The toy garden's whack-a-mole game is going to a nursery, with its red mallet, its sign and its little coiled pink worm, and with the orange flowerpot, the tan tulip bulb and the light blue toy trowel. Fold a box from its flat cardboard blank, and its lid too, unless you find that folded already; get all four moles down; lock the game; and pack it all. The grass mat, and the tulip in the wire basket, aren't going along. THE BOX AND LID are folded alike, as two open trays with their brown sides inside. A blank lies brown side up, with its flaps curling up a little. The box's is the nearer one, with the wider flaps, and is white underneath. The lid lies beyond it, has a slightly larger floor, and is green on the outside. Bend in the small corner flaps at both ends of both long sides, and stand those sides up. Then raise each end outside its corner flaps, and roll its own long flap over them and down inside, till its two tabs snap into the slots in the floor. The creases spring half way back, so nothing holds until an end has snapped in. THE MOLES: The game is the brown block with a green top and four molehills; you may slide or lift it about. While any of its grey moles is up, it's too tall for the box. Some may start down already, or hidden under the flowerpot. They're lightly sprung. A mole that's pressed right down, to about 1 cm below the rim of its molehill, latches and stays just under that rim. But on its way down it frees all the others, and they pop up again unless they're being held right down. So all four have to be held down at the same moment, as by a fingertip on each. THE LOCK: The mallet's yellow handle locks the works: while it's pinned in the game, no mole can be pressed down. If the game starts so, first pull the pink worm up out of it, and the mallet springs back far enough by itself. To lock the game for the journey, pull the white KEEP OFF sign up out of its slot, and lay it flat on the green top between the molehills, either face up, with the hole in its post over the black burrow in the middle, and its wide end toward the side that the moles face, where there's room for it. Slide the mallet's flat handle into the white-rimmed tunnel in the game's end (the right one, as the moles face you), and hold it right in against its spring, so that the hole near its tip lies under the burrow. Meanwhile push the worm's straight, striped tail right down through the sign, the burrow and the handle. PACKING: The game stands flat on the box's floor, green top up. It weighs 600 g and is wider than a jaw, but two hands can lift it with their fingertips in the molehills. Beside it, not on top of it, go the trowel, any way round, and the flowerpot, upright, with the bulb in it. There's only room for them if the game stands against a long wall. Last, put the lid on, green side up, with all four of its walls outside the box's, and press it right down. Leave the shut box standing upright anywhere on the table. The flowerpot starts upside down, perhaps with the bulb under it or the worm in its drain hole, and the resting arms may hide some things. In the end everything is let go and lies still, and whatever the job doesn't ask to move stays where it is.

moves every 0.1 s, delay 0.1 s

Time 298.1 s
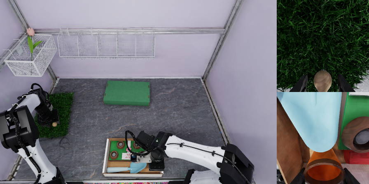C549 R520704312498600500500500600056 L376708368500600500593500538047

R499501498
R499501498
hold
hold
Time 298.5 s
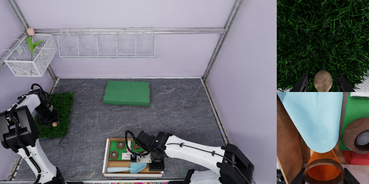C549 R520704312498600499500501600056 L376708368500600500593500537047

L500500500500500500494
L500499500500500500494
L500499500500500500489
L500498500500500500489
R500501499499500500514 L500498500500500500489
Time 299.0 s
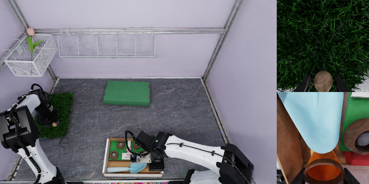C549 R519704311497600499500501600056 L376708368500600500593500537032

R500501500500500500508 L500497500500500500489
L500497500500500500489
L500497500500500500489
R501489500 L501488500500500500494
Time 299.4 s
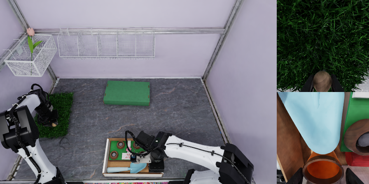C549 R519705311497600498500502600065 L376708368500600500593500537025

R501478500 L501478499500500500494
R501467500 L501469499501500500494
R499459501 L500462500502500500504
R501458500 L501457499
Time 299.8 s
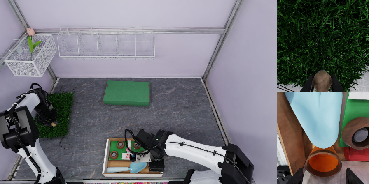C549 R518698312497600499500501600065 L376705368501600498593500537025

R504459498 L502454498
R506471497 L502462498
R507482497 L502472498
R507490497 L503481497
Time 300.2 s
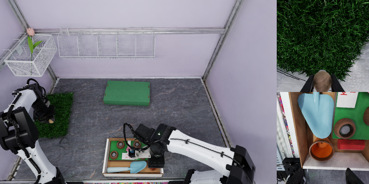C549 R518690312496600499500501600065 L376697367500600499593500537025

R505492498 L502484499
R502492499 L501484501
R501492500 L501484502503500501500
R501492501 L500484503503500501500
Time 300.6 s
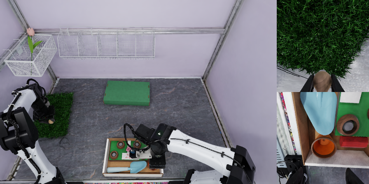C549 R519690311498600497500503600065 L376697366501600497593500537025

R501492501 L500484503504500501500
R500492501 L500485503504500501500
R500492501 L501486503503500501500
R500492501 L501485503504500501500
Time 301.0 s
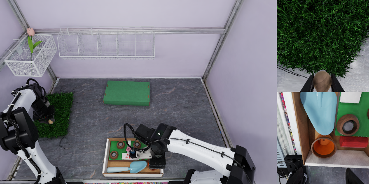C549 R519690311498600498500502600065 L376697366501600497593500537025

R500492501 L500486503504500501500
R500492501 L500486503504500501500
R500492501 L501486503503500501500
R500492501 L500486503504500501500
R500492502 L500486503504500501500
R500494502 L500485503504500501500
R501497501 L501486503504500501500
L501486503504500501500
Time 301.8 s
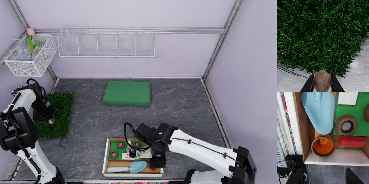C549 R519688311497600498500502600065 L376697366501600497593500537025

L500486503504500501500
L500486503504500501500
L501486503504500501500
L501486503504500501500
L500486503504500501500
L500486503504500501500
R504498506 L514481498504503501500
R508496512501500502500 L527477493504507501500
R509495514 L534475489504509501500
R510495515502498502500 L541474487504511500500
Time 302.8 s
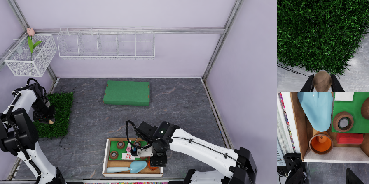C549 R521687314496600499503501600065 L380694365500600499594500534025

R509495514502497502500 L542476485503511500500
R509496513501497502500 L537480485502510499500
R510495514502497502495 L539480483501510499500
R510495514502496502495 L540480483501510499500
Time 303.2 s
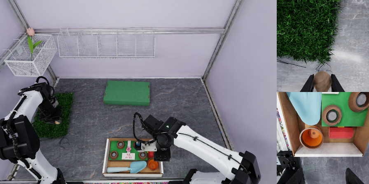C549 R525686319494600502503499600063 L392690361500600500598500522025

R509496513501496502500 L538481483501509499500
R506497514501496503500 L540484481502509499500
R503499515501496503500 L541488479502508499500
R501500516501496503500 L544491477501508499500
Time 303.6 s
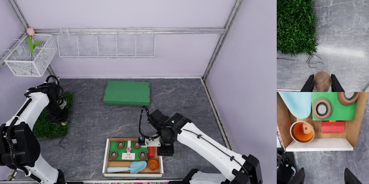C549 R528684324493600504503496600060 L404687356500600501600500510025

R498501512500496503500 L533492484501505499500
R496502514501496504500 L532492485502504499500
R496503516501497504500 L534493483502505499500
R496503520501497505500 L540493480502506498500
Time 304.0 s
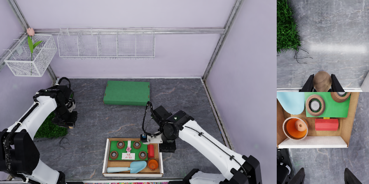C549 R530684327492600505501495600060 L414686352500600500600500501025

R495503516500497504500 L533492485503505498500
R495502517501497505494 L532492485502504498500
R495502517501497505494 L534493484502504498500
R496502520502497505500 L541493481502506498500
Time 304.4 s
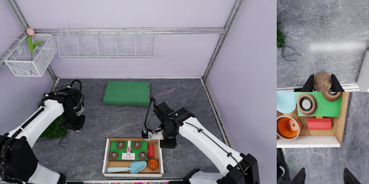C549 R531684332490599506501494600055 L425686348501600501600499491025

R495502517501497504500 L532493484502505498500
R495503517501497505500 L530493484502504498500
R496502518501497505500 L532493483502504498500
R497503521502498505500 L539493480502506498500
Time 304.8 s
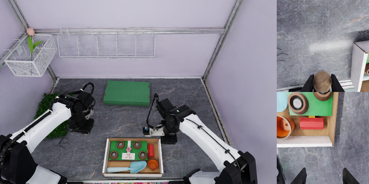C549 R532684337488599508501492600055 L437686343501600501598499482026

R495502517501497505500 L532493484502504498500
R495502517502497505500 L530493486502503498500
R495502519502497505500 L532493486502503498500
R496503521502498505500 L540492484502506498500
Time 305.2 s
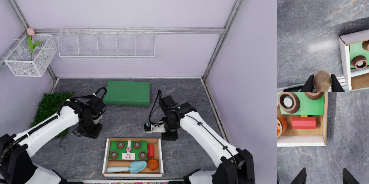C549 R532684341486599509501491600055 L446686338502600501597499475026

R495503518501498504500 L533492488502505498500
R495503518501497505495 L533493491502504498500
R496502519502497505495 L535493490502504498500
R497502522502498505500 L542493487503506498500
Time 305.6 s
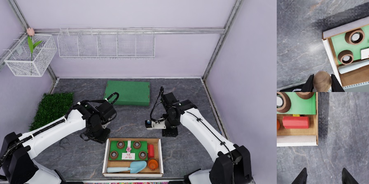C549 R533684346484598511501489599051 L457685332502600501594499465026

R496503518502498505500 L535493489502505498500
R496503518501497505500 L533492490503504498500
R496503519501497505500 L536492491503504497500
R497503522502498505500 L543492488503506497500
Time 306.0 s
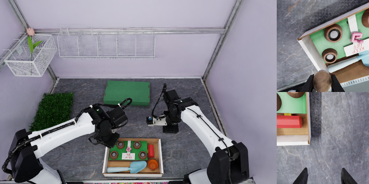C549 R534684351482598512501488599051 L468685328502600501590499457026

R496503518502498505500 L535493489502505497500
R494507526503497506494 L530494492502504498500
R492511536503497507494 L528495494502503498500
R492514544504498507500 L530495494502504498500
